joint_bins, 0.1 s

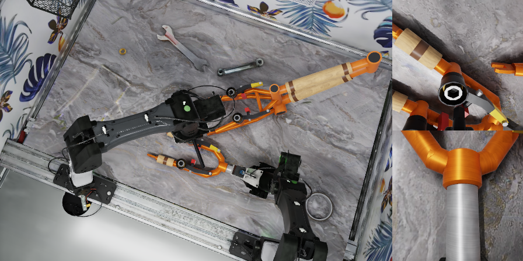R joints 8 80 30 -27 -35 -81, 211 -176 20, 9 60 -79, 99 1 13, 26. L joints -47 109 95 -72 1 -86, 255 29 122, 3 -5 -100, 63 -78 6, 11. Camera 15 -73 1181, 23 8 -97, 35 -94 0

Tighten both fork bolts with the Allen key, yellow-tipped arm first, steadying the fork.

128 128 128 128 128 128 51 128 127 129 127 128 130 0
